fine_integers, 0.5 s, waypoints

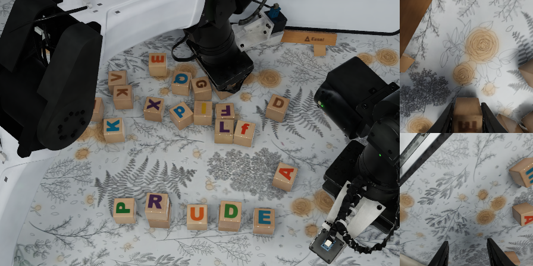R 160 -180 86, 0 -1 -100, 60 80 0, 48. L 400 -3 24, 11 -19 -98, -83 -55 1, 35. Camera -99 -1 724, 49 5 -87, 7 -100 -2
15969,-18014,8596,9935,29772,-70,4779,40045,-280,2397,26559,-14239,2917,3469

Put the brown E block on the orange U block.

15980,-18017,8605,9908,29786,-66,4792,39932,-123,6895,26593,-14193,2874,1776
